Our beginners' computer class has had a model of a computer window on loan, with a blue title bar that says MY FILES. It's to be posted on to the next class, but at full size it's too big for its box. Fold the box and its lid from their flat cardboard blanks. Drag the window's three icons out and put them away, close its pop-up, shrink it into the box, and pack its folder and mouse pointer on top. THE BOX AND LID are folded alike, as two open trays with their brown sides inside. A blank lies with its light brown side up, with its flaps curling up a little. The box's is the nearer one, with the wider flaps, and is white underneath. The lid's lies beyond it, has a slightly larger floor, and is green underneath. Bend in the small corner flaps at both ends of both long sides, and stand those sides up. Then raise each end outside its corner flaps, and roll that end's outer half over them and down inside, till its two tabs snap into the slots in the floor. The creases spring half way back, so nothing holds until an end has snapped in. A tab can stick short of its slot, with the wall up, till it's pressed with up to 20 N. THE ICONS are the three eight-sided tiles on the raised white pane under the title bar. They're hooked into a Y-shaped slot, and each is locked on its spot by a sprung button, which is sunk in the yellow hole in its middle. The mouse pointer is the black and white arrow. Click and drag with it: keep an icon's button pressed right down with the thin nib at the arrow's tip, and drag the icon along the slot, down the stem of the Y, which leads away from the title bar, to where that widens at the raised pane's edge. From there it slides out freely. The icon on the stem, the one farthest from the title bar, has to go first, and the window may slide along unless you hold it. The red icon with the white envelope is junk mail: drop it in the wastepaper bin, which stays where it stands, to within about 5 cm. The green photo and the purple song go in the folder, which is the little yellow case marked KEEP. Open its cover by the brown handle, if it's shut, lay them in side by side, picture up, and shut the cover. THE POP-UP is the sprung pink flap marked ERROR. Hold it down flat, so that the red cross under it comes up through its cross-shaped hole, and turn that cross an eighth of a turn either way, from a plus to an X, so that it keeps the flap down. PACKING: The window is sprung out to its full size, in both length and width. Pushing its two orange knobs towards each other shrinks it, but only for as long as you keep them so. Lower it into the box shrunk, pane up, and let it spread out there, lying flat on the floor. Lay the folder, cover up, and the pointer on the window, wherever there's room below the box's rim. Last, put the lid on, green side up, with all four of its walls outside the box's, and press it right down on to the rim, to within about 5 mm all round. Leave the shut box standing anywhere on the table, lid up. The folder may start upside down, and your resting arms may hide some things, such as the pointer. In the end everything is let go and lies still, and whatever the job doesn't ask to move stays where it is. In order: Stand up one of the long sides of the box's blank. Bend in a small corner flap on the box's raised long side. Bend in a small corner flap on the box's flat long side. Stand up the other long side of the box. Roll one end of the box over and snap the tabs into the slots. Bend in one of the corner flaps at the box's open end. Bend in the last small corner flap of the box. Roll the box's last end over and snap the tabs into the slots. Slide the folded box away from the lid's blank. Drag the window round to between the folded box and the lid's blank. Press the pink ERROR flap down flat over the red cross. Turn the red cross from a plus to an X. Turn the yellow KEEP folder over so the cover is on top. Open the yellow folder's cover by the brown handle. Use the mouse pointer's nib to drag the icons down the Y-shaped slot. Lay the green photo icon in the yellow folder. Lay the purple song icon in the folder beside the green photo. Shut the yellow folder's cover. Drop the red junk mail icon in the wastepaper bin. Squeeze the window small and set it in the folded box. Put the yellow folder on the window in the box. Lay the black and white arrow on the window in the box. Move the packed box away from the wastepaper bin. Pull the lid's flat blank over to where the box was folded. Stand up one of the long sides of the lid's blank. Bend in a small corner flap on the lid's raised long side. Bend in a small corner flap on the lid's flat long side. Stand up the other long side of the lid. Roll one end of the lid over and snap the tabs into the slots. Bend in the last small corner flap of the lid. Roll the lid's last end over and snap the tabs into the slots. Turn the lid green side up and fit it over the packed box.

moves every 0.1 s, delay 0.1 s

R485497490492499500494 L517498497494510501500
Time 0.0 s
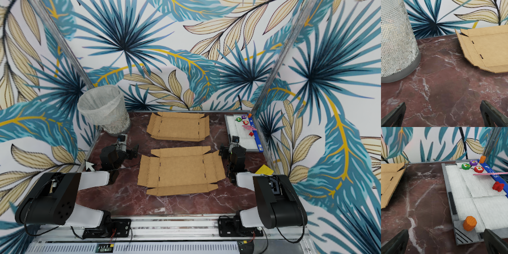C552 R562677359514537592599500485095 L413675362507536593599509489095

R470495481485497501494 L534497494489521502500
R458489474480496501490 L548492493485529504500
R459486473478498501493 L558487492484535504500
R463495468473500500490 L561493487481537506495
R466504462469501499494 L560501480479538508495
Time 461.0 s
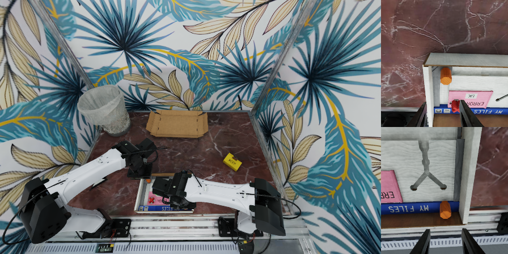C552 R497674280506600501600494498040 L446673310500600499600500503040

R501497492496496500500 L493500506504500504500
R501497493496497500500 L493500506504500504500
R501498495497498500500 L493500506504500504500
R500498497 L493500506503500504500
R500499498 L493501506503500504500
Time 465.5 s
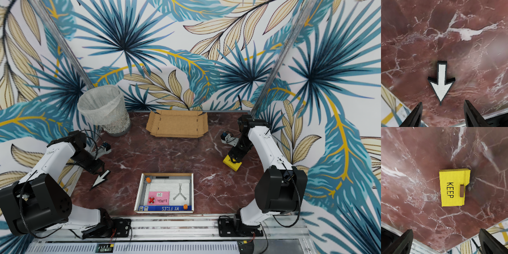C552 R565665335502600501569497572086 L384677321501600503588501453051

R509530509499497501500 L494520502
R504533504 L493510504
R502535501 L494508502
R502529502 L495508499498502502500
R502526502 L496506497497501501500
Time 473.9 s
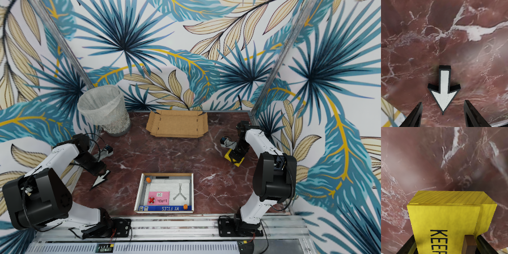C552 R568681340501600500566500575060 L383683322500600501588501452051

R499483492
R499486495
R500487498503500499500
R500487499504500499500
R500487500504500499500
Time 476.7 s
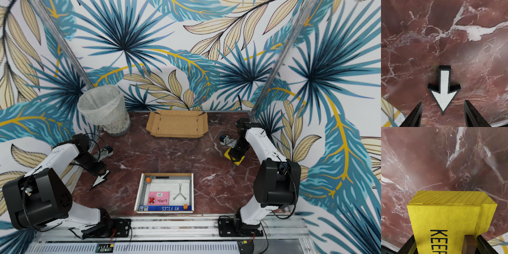C552 R564673338502600502568497573060 L383683322500600501588501452051

R469496480498514501500
R468499478496517501500
R461498476496518501500
R469499480497514501500
R471498480497516501500
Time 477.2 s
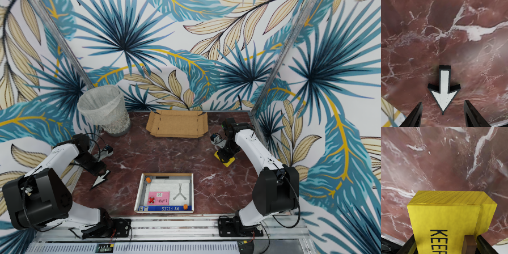C552 R549669334501600503577497564060 L383683322500600501588501452051

R469497480497517500500
R462496478497518500500
R470496482498515500500
R472494485499516500500
R469491486501518501500
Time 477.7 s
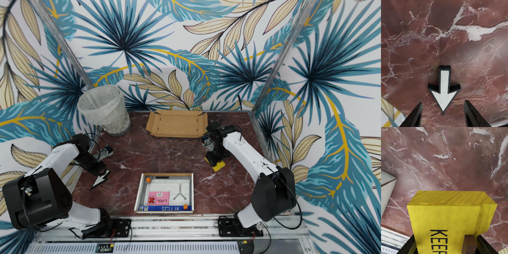C552 R535668327502600500585499552060 L383683322500600501588501452051

R461489484501518501500
R469491487501515501500
R473496484500516501500
R473502480499516500500
R467504474499516500500
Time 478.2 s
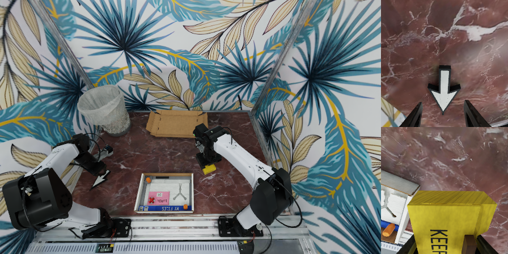C552 R522665321501600501592499539060 L383683322500600501588501452051

R474505478499513500500
R475506479499515500500
R474507478499516500500
R467509474499516500500
R473509479499513499500
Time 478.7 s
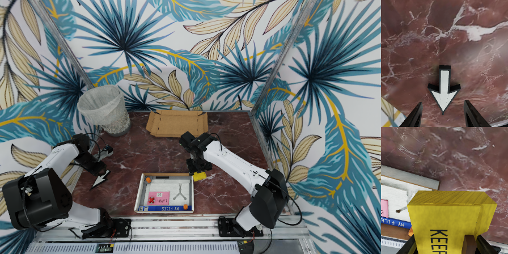C552 R510665311500600501596500526060 L383683322500600501588501452051

R473510481499514499500
R471511481499515499500
R464511478500515499500
R470509483500513500500
R473510487500513500500
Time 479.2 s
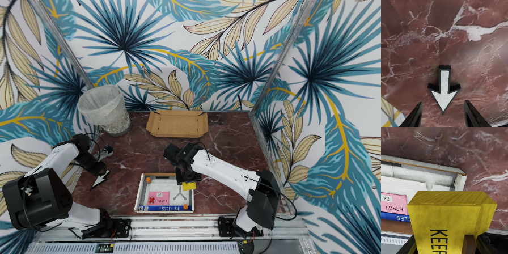C552 R499666301501600500599500515060 L383683322500600501588501452051

R477512489500513499500
R476512488500511499500
R477512488500509499500
R483511493501508499500
R489513497501507499500
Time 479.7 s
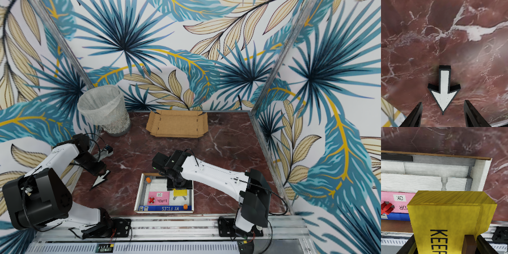C552 R490668295500600499600500504060 L383683322500600501588501452051

R493515500501505499500
R496517501500503499500
R498520501
R501523500500501497500
R502524499499501496500
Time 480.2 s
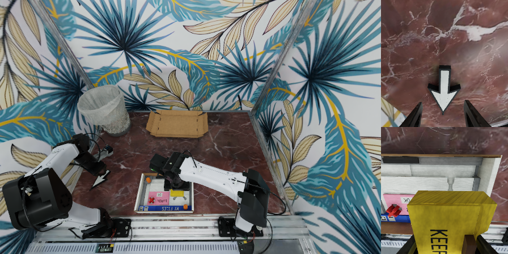C552 R488669295498600501600502499060 L383683322500600501588501452051

R502522499499501496500
R501519499499500496500
R502517499499500496500
R503516499499500496500
R503515498499500496500
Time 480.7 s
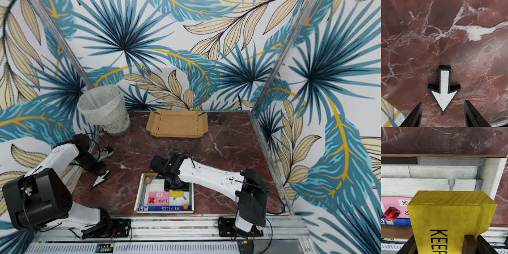C552 R487671295498600501600502499060 L383683322500600501588501452051

R504515498499500496500
R504515498499500496500
R504515498499500496500
R504515498499500496500
R504514498499500496500
R503512499499500496500
R501507500
R501504500
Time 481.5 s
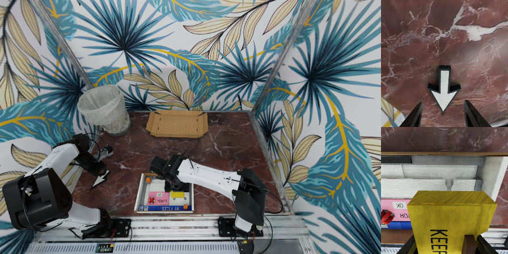C552 R488674295500600499600500499060 L383683322500600501588501452051

R501503500
R501503500
R501503500
R501503500
R501503500
R501503500
R501502500
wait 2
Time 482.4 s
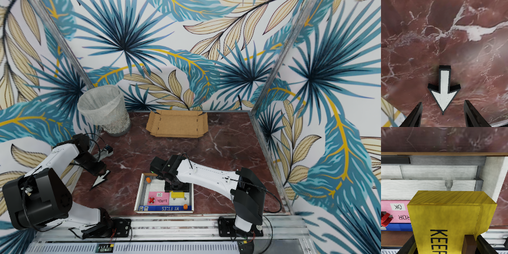C552 R488675295501600499600499499060 L383683322500600501588501452051

hold
R501507500
R501515500
R501521501
R499522502
R496519503
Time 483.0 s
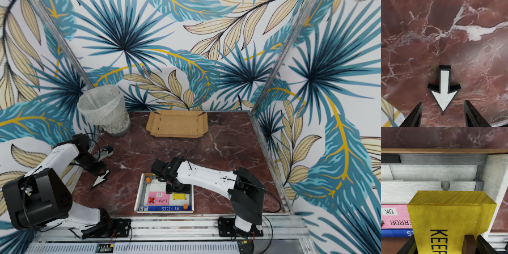C552 R489680294503600499600497499060 L383683322500600501588501452051

R496516504501499503500
R496509504501499503500
R496508504
R496507504
R498509503
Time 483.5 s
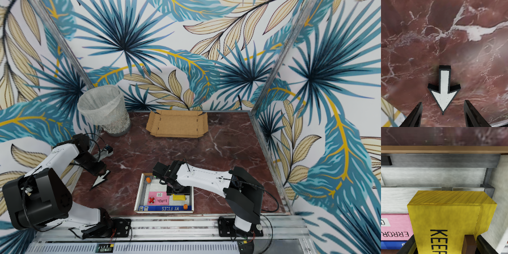C552 R489685294502600499600498499060 L383683322500600501588501452051

R499510502
R499509503
R498508503
R499506503
R499504503
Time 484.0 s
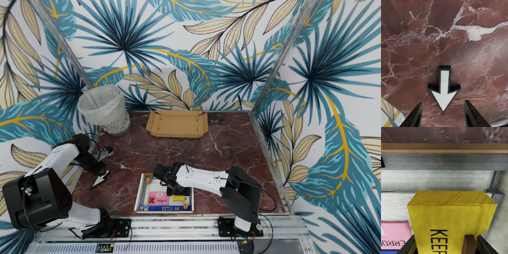C552 R489689295502600499600498499060 L383683322500600501588501452051

R500502502
R500501502
R500500502
R500500502
R500500502
R500500502
R500500502
R500500502
R500500502500499500514
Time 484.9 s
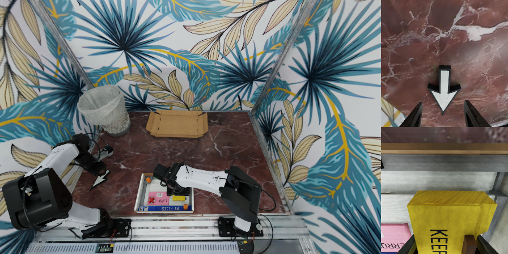C552 R488690295501600500600499499060 L383683322500600501588501452051

R500500502500499500511
R500500501500500500507
hold
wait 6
R500489501 L499508500
R500477501 L499515500500501500500
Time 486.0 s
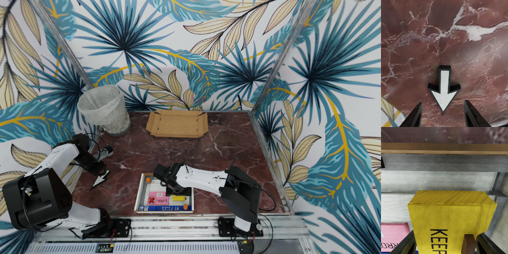C552 R488690295501600500600499500071 L383683322500600501588501452051

R500464500 L500523499
R499454500 L500527497499502500500
R505448499 L500524498
R509443498 L499519500
R512446497 L498515501
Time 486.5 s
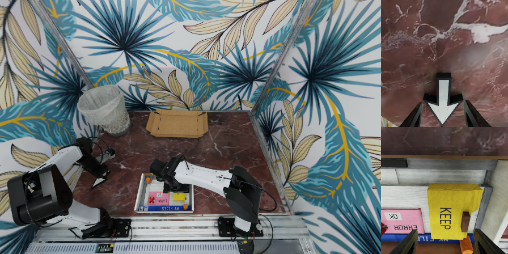C552 R487679296501600500600499500071 L383691321500600501587500451051

R527459500501500500494 L499514500
R541473502502500499494 L499514499
R551482504502499499494 L500514498
R553486504503498499489 L500510498
R550488505503497499490 L500507497
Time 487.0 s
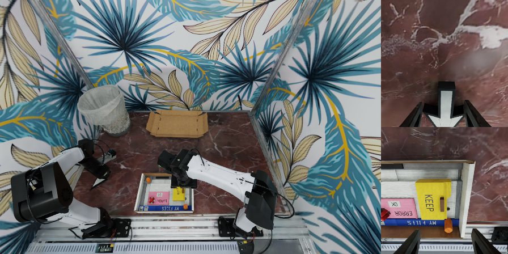C552 R497668298501600501600499498062 L383695322499600502587502451051

R548489505503497500495 L500505497
R548490505504497500492 L501505496
R548491505504496500494 L501505495
R544491504503496500500 L501505495
R532492502502495500500 L501505495
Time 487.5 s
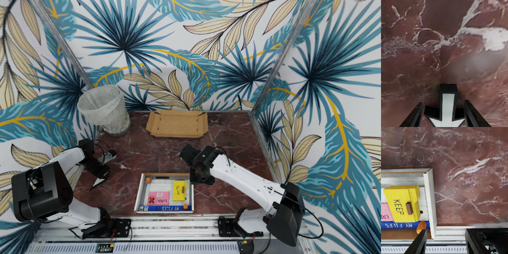C552 R516665302501600505600499496049 L382695323499600503587502451051

R527494500502495499494 L501505495
R524495499502495499494 L501505495
R523496499502496500494 L501505495
R521495499502497500500 L501504495
R517495498502497500500 L500502497
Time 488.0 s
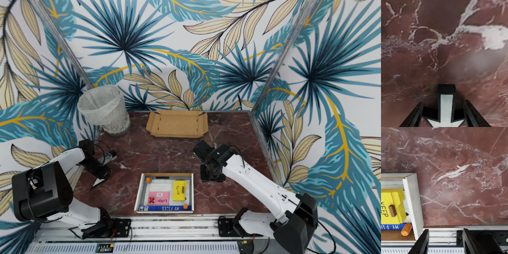C552 R526664304501600507600499498042 L383696322499600502587501451051

R514496498501497500500
R513496498
R512497497
R512496497
R511496496
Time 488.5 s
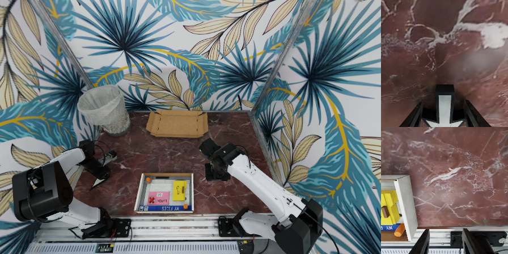C552 R531663305502600507600498498041 L383696322500600502587501450051

R508497496
R505497495
R503498494
R502498495
R502498495
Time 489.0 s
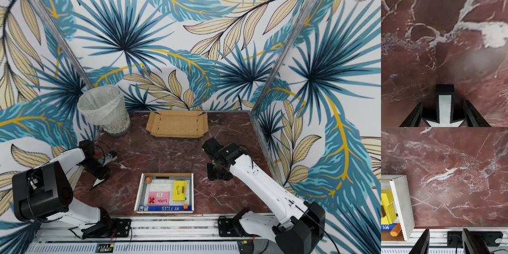C552 R533663305502600507600498499041 L383696321499600501587501450051

R502497495
R502497495
R502497495
R502497495
R502497495
R501498496
R500499497
hold
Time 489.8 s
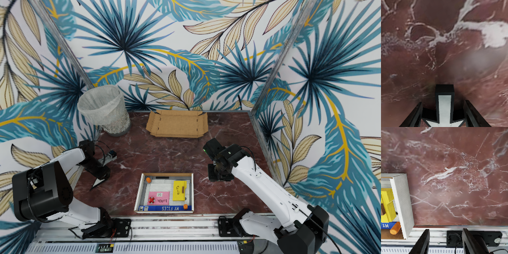C552 R533662304501600508600499500041 L383696321499600501587501450051

hold
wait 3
L500500500500500500484
L500500500500500500484
L500500500500501500490
hold
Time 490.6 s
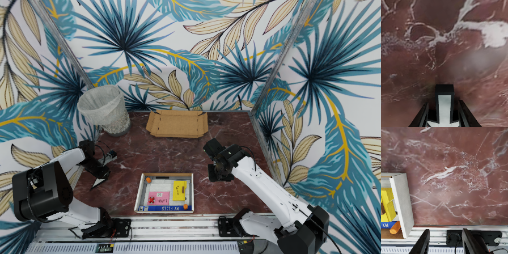C552 R533662304501600508600499500041 L383696321499600501587501450036

hold
hold
L500500500500500500483
L500500500500500500483
L500500500500500500491
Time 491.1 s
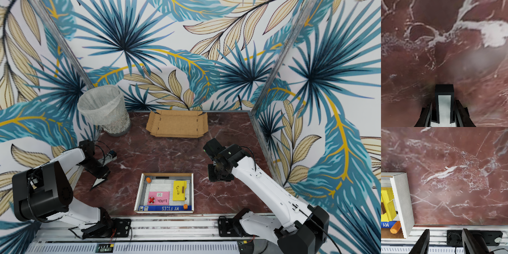C552 R533662304501600508600499500041 L383696321499600501586501450024

hold
hold
hold
L500500500500500500480
L500500500500500500480
L500500500500500500481
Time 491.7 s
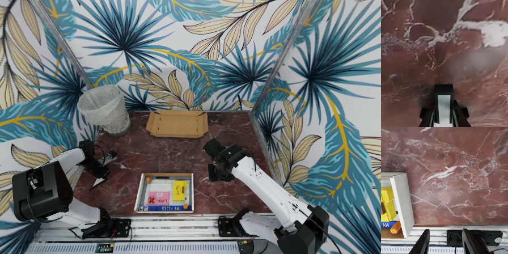C552 R533662304501600508600499500041 L383696321499600501586501450020

L500500500500500500481
L500500500500500500481
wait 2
L500488500
L500477500
L500465500
L499456503
L500453502
L501454499
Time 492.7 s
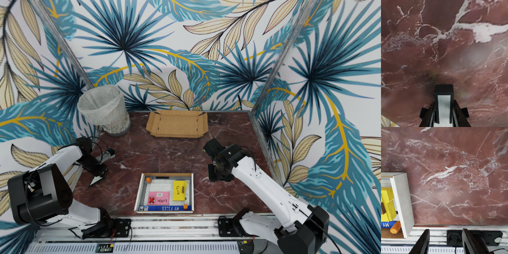C552 R533662304501600508600499500041 L382688322499600501586501450020

L502468496
L503479496
L503488495
L501490498
L500490501
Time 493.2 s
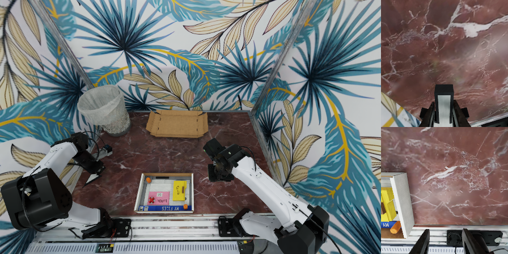C552 R533662304501600508600499500041 L383681321500600499586500450019

L500490503
L499490503503500501490
L499490503503500501490
L499490503503500501490
L500490503503500501490
L500490503503500501490
L500491504503500501490
L499492504
L499493504
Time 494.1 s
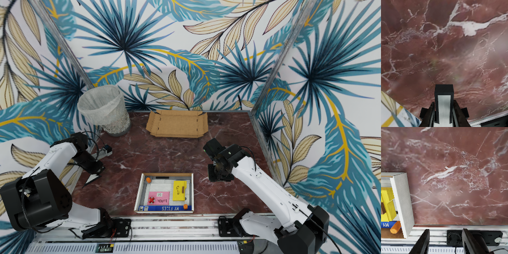C552 R533662304501600508600499500041 L383680320500600500586500450019

L500493504
L499493504
L499493504
L499493504
L499493504
L499493504
L500493503
L500495502
L501498500
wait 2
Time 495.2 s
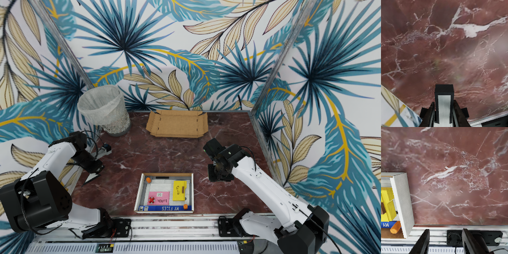C552 R533662304501600508600499500041 L382679321499600502586502450019

L515496503500497499490
L530493505500495499490
L540490506500492499490
L544488507500490499490
L543488506500487499490
L542489506499485499490
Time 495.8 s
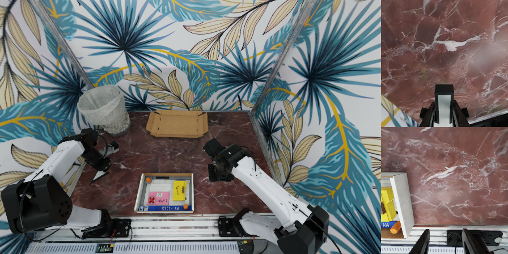C552 R533662304501600508600499500041 L394676324499600502587502451019

L542490505499485500490
L542489505499484500490
L541491505499484500490
L540491505498484500490
L540493505497484500490
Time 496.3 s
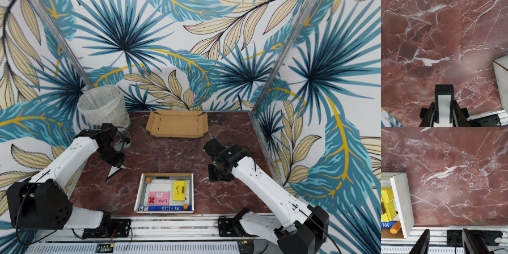C552 R533662304501600508600499500041 L412670327500600504592502460019

L540495505497485500490
L541499500496485501490
L541501496496485501490
L538502495496485501490
L537505490497485501490
